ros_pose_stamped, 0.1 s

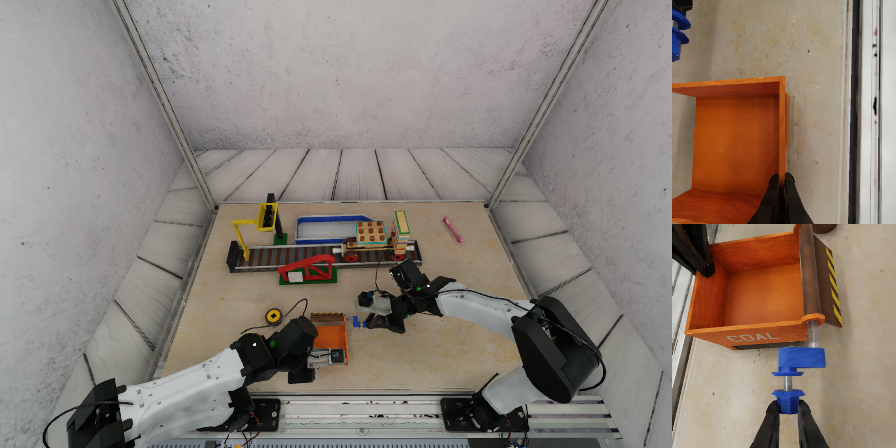R 205 -32 83, -9 69 -71, 99 3 -10, 14. L 111 106 69, 20 -49 -85, -98 -5 -20, 4. Camera -125 54 880, 66 1 -75, 0 -100 -1
right_pose: {position: {x: 0.2049, y: -0.0318, z: 0.0829}, orientation: {x: -0.658, y: -0.651, z: -0.229, w: 0.301}}
right_gripper: {position: 0.0139}
left_pose: {position: {x: 0.1108, y: 0.1059, z: 0.0692}, orientation: {x: 0.680, y: -0.681, z: 0.251, w: 0.108}}
left_gripper: {position: 0.0039}

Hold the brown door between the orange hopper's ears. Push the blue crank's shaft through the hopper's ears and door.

right_pose: {position: {x: 0.2068, y: -0.0257, z: 0.0875}, orientation: {x: -0.652, y: -0.658, z: -0.230, w: 0.300}}
right_gripper: {position: 0.0000}
left_pose: {position: {x: 0.1107, y: 0.1059, z: 0.0692}, orientation: {x: 0.680, y: -0.680, z: 0.251, w: 0.108}}
left_gripper: {position: 0.0000}
